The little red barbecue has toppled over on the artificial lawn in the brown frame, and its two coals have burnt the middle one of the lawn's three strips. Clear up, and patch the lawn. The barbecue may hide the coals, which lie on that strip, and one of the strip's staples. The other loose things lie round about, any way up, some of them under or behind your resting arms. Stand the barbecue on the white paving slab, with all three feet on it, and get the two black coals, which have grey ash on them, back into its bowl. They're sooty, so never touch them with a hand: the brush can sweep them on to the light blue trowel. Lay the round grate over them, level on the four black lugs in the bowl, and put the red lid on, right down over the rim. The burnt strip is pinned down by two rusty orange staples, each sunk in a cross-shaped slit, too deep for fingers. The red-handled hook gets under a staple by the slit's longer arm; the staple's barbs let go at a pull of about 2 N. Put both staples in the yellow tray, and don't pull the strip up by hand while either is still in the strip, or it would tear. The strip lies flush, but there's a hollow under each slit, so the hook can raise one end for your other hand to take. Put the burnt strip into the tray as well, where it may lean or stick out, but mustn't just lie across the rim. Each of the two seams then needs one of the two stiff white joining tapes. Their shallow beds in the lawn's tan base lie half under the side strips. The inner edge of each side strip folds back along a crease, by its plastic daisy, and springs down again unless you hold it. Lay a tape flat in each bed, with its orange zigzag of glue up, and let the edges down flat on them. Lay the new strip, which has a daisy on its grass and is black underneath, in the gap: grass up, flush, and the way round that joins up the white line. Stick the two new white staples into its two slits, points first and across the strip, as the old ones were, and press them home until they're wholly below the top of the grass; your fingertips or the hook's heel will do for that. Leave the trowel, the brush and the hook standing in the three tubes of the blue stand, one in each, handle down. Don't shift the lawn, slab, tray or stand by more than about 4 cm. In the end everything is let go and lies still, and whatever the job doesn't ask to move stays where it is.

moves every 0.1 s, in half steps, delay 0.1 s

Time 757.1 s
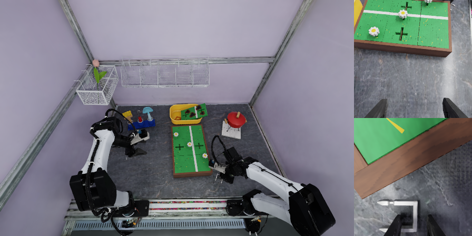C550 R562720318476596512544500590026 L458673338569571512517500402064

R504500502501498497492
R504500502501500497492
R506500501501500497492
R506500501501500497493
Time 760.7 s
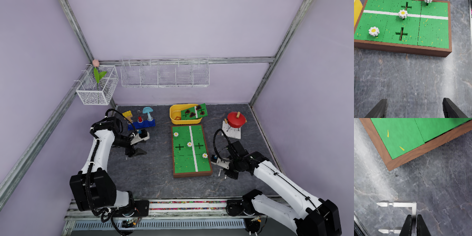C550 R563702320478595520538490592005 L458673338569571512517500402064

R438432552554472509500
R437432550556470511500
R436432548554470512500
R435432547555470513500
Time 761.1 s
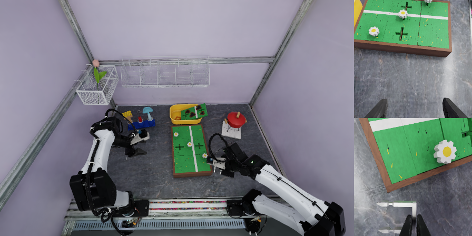C550 R555696324471589535523471593005 L458673338569571512517500402064

R434434542555468513500
R435438539555468513500 L498500501503500501500
R437438535554468512500 L507502503504504502500
R435436532555468513500 L512502504507510503500
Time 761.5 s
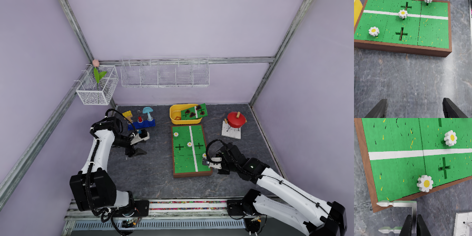C550 R546690328461579548509451587005 L458673338569571512517500402064

R432432532556468515500 L532500508509522506500
R433430529557468517500 L547500509513534508500
R433428529557468517500 L562498513515542512500
R433424526558468518500 L566494518521546513500
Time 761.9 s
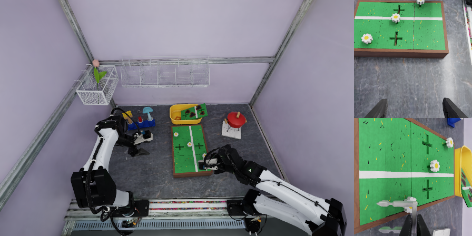C550 R538686331450567555496435575005 L464673338570572506506502400064

R432422524558468518500 L567492517521548513500
R432422522557468520500 L567492517521548513500
R433424519557466520500 L566494516521548513500
R432424514557466520500 L567494513518548512500
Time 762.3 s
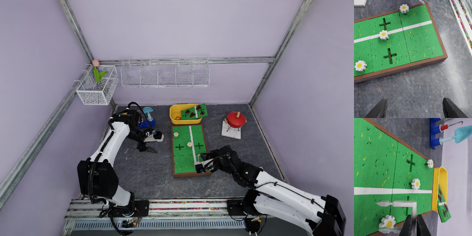C550 R530681334440552560488419558005 L475673340566575494480510402064

R433424512560464520500 L564494512516546513500
R434422509560464520500 L563494511515546512500
R436422505561464522500 L556496508512542511500
R438422505562464521500 L551496504511538509500
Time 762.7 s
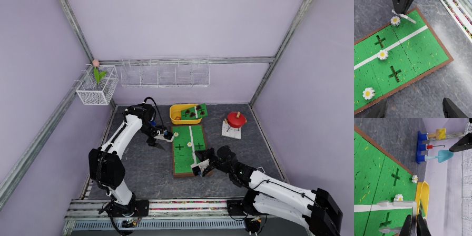C550 R522678336429538559483409538005 L487672343561578485457516411064

R443428505560464520500 L541496504511532509500
R445434504558466518500 L538496503508528509500
R451444506554468516500 L531496503507522507500
R454454507551470514500 L527498504506518505500
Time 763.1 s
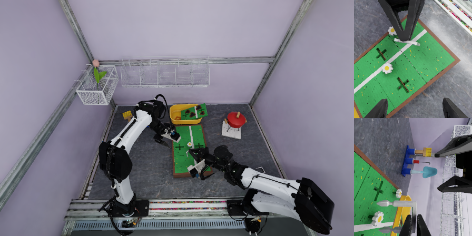C550 R514677337419525553480403515005 L495671345556580479442520421064

R461462510542474512500 L517500500504514507500
R465468509537478511500 L513500501503510505500
R475460505531484513500 L507500500503506505500
R477458506526486514500 L503500498502504503500
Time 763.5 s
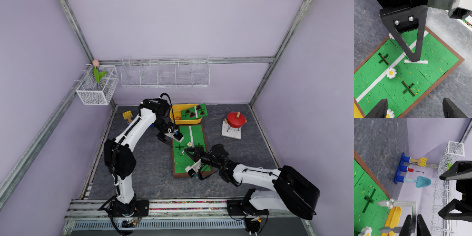C550 R509680339413520546478402501005 L498671345554581478438521425064

R481458508523490513500
R482464510520490511500
R483466511517492510500
R483462511514494510500 L503500498
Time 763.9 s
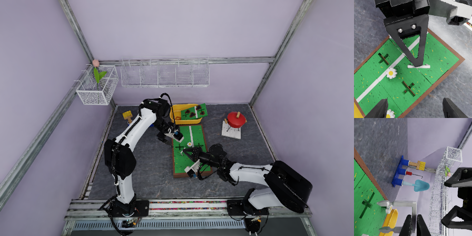C550 R507682340412519543478403496005 L498671345554581478437521425064

R483462514514496510500
R485458513515496512500
R486462512512496511500
R489464512511498509500
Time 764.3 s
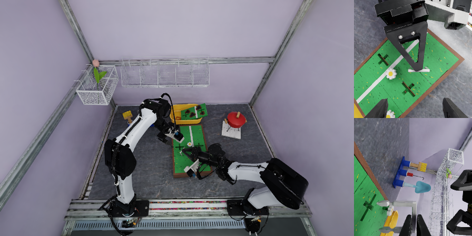C550 R506684340411519542477403495005 L498671345553582478437521426064

R488458511512498511500
R490456510512498511500
R490456510511498512500
R490456510511498512500
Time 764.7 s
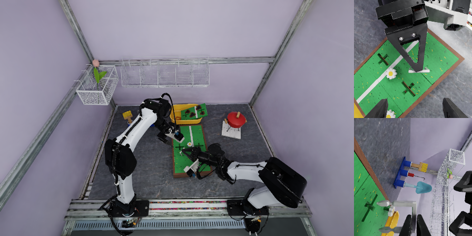C550 R506684341411520542476403495005 L499671345553582478436521426064

R490456510511498512500
R491456508511498512500
R491456508511498512500
R491456508511498512500
R491456508511498512500
R491456508511498512500
R491456508511498512500
R490460507510498510500
R493472504507498507500
R497486499
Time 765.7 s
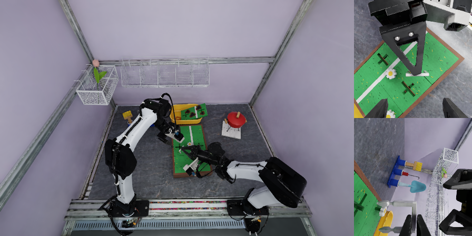C550 R505680342410515542480402491005 L499671345553582478436521426064

R499494498
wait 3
L505508497
L510516493
L515528490
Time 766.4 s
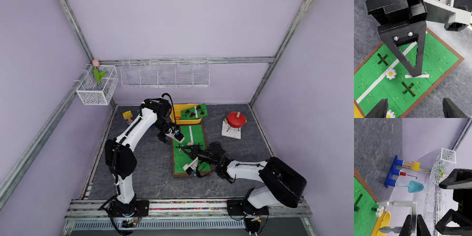C550 R505679342410514542481402491005 L499671345553582477436521426064

L517536489
L514524495
L513514498506496498500
L513506501508496497500
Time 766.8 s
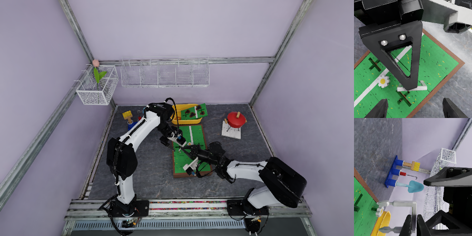C550 R505679342410514542481402491005 L501677343551582474434517427064

L509506499506496498500
L509502499505496497500
L509502499505496497500
L508504497505496497500
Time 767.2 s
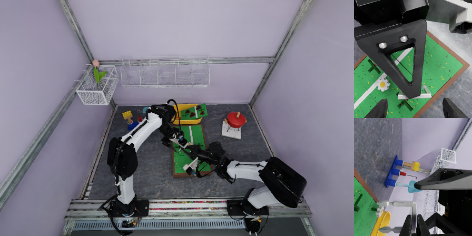C550 R505679342410514542481402491005 L503680342551582474434518427064

L507500496505496497500
L505498497505496497500
L506494498507496496500
L503492498507496496500
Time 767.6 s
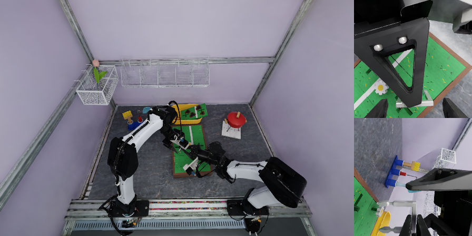C550 R505679342410514542481402491005 L504682342551582474434517427064

L502488499505496497500
L500484500505496497500
L500484500506496498500
L500484500507496496500
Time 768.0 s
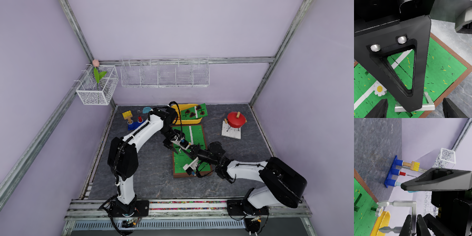C550 R505679342410514542481402490005 L504683342551582474435517426064

L500484500507496496500
L500482500507496496500
L499484498505496497500
L498484497505498497500
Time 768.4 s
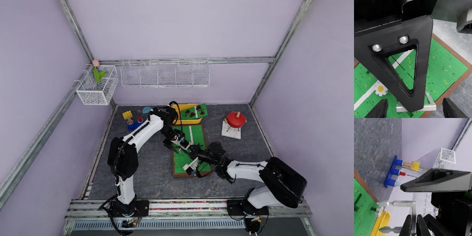C550 R505679342410513542481402490005 L505683342551582475435518426064

L498484497505498497500
L498484497505498497500
L498484497505498497500
L498484497505498497500
L499486498505498497500
L500492500
hold
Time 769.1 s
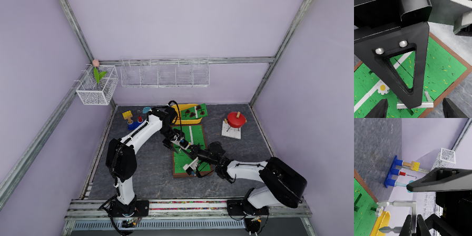C550 R505679342410513542481402490005 L504681342552582477435520426064

hold
hold
L500502500500498500495
L500502500500498500495
L500500500500498500490
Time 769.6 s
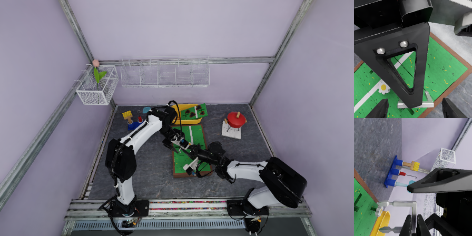C550 R505679342410513542481402490005 L505681342552582477436520426062

L501498502500500500490
L498498501500500500490
L500498500500500500490
L500498500500500500490
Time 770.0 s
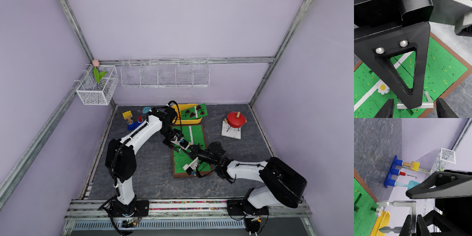C550 R505679342410513542481402490005 L505681342552582477436520426047

L500498500500500500490
L500498500500500500490
L501498502500500500490
L501498502500500500495
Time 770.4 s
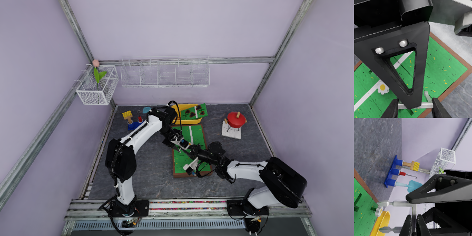C550 R505679342410513542481402490005 L504681342552582477436520426038

L501496502500500500495
L501498502500500500495
L501496502500500500505
L501498502
L499496503
L501498502
L501498502
L501496502
L501498502
L501498502
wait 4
R501500502500500500516
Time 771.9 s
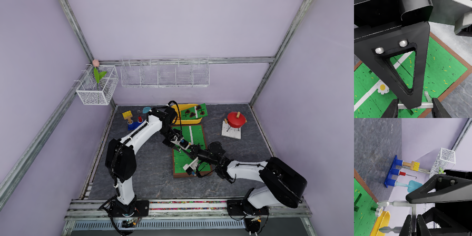C550 R505679342410513542481402490005 L504681342552582477436520426038

R500500500500500500516
R500500500500500500510
hold
hold
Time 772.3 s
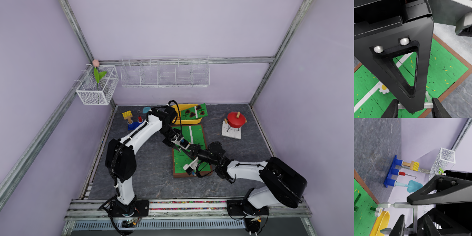C550 R505679342410513542481402490020 L505681342553582477436521426038

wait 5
R508502494
R517504489499498498500
R526514478494496495500
R533536470488494489500
R552550470478500486500 L497504499
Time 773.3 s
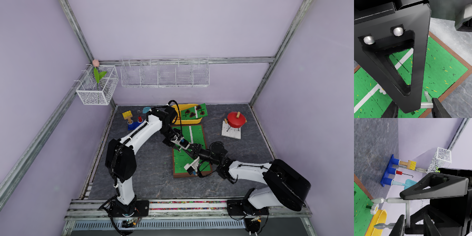C550 R506676341410511542483402489020 L505680342553582477436521426038

R567564474472506483500 L497504499
R576566502464516483500 L499504503501498502500
R574566527457524483500 L500504507500494500500
R572566545454530485500 L504504517500488500500
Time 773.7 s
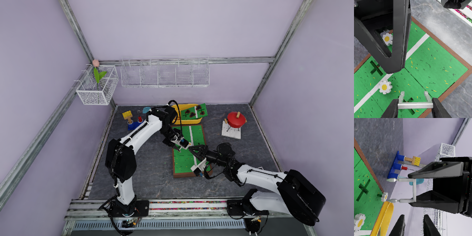C550 R516677341413516546480402496020 L505680342553582477436520426039

R570562549452532487500 L507504524502482499500
R554544541462526490500 L507504524502482499500
R557536541464528493500 L506506530502474499500
R566538540464530493500 L504508534500468500500
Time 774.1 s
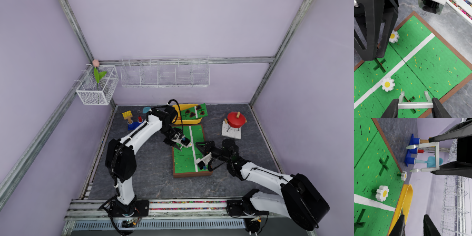C550 R526682349421528555476404515020 L506680344554582480442520421039

R561540533467528494500 L501508530500470500500
R565540531465530495500 L498506533502466499500
R569540531463532496500 L495504535502460499500
R560536524466528496500 L492502532502464499500
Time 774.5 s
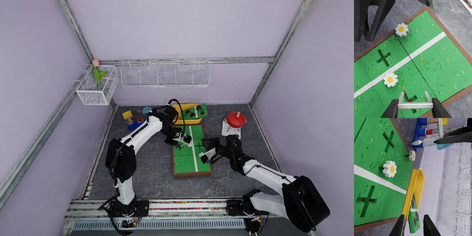C550 R536684356430536562478407530020 L507683347555582485453516413039

R569534523466530499500 L491494537503460498500
R574538520463532499500 L490492543505458497500
R565536514467528498500 L490492536505462497500
R570536511466530499500 L489492537505462497500
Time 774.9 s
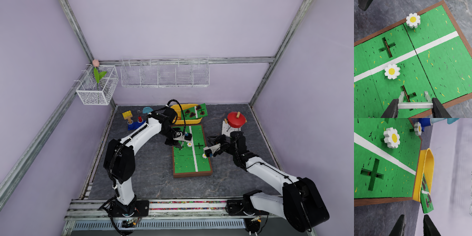C550 R547686361441544567483412544020 L506686349555583492469511406039

R575540507464532500500 L490494538505460497500
R564538502468528502500 L489492534507466496500
R570536501466532504500 L489492534507466496500
R574538498465534505500 L489492534508466497500
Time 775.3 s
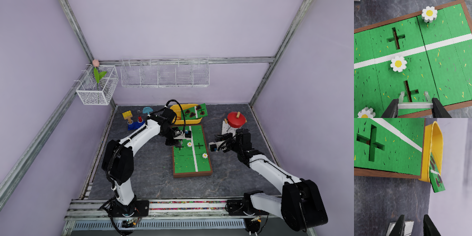C550 R557688364451552570492417555020 L505687352555584498484508402039

R562534495469528504500 L491490530508472497500
R570534493467532505500 L492490527508474497500
R573540487463534506500 L492490527508474497500
R560536486467528505500 L493490522508480497500
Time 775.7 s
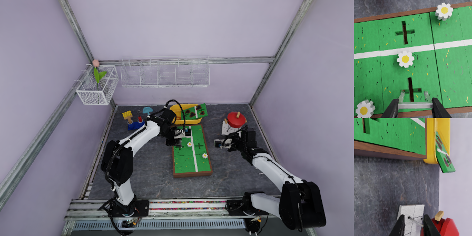C550 R568690365461558571503423564020 L504689354554584504497506400039

R567538481466532506505 L493492519508484497500
R570544474462534509505 L494496516508488497500
R556542476467528508500 L495496513508490497500
R563542472465532509500 L496504512506494498500
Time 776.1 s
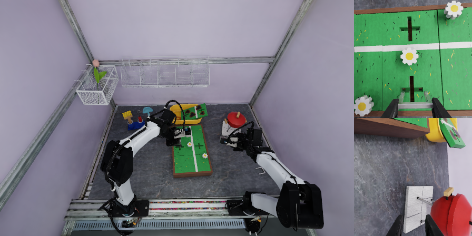C550 R579691365471565571516430570024 L504690355552585506504504400039

R567546467462534511500 L497512514503496501500
R551544468466528511500 L497510514
R557544463465532512500 L497516514
R559546455463534513500 L497520514503498501500
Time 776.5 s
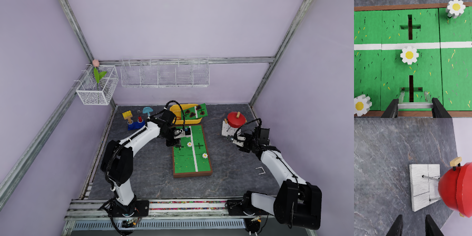C550 R590693363480571568530438573024 L504691355552585506505504400039

R572546446460542515500 L497518514
R578546440458546516500 L497516514
R569548434456544520500 L497512514
R564548430457546522500 L497510514
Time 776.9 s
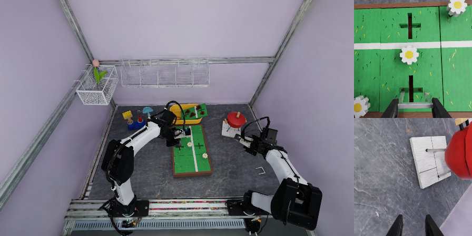C550 R602696358489577562547449572024 L504692355552585505505503400039

R557546423458546524500 L497510514
R552544419459546525500 L497510514
R546542415459546525500 L496512512
R541540414460546527500 L497510509
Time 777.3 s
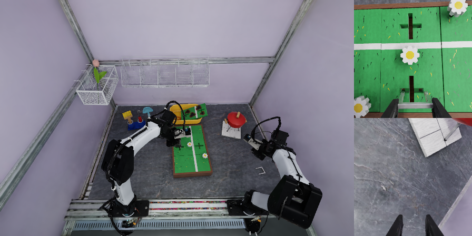C550 R614698350497585553568463563024 L504692356552585505505503400039

R533540410461546529500 L496508508
R528540409463546530500 L498504508
R523536409464544529500 L497504507
R518532416466540528500 L497504507
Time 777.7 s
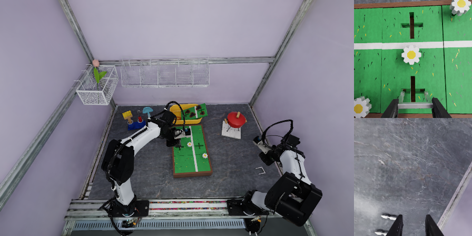C550 R623701340501590543584476548024 L504693356552585506505504400039

R502528436472528524500 L496504505
R497526442475526524500 L496504505
R495526446477524523500 L496504505
R495524450480522521500 L496504505
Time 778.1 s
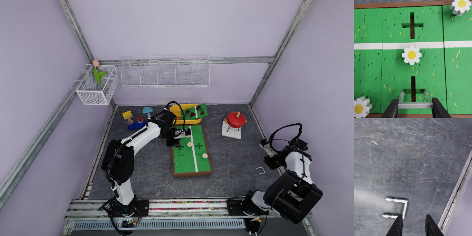C550 R627702332501593536592486535024 L504693356552585506505504400039

R495522453482520520500 L496504505
R491520458484516518500 L496502505
R489520459484514518500 L498502504
R486520466484512518500
